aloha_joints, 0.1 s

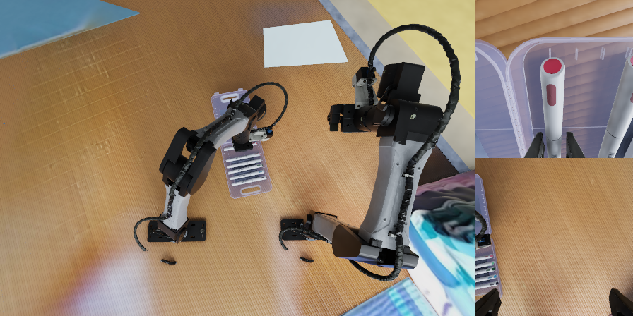R joints -12 77 98 -83 -5 -11, 279 -277 300, 47 -1 -88, 0 -100 1, 93. L joints -36 120 87 -59 0 42, 308 6 15, -3 2 -100, -98 -20 2, 21. Camera -14 19 878, 30 0 -95, -1 -100 0
[-0.632, 2.094, 1.512, -1.024, -0.006, 0.741, 0.22, -0.216, 1.351, 1.709, -1.447, -0.091, -0.201, 1.00]

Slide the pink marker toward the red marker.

[-0.631, 2.084, 1.505, -1.016, -0.005, 0.742, 0.28, -0.216, 1.351, 1.709, -1.447, -0.091, -0.201, 1.00]
